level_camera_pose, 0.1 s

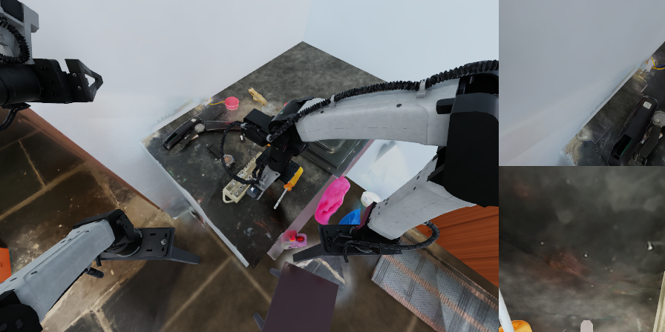R 79 513 252, -1 100 1, -77 -1 64, 3. L -352 246 339, 0 54 84, 100 1 -1, 94. Camera 565, 1 87 50, 100 -1 0
R520628313499600501423499564003 L412561335500554584600501499094

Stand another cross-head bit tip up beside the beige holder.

R520632313501600499423501564000
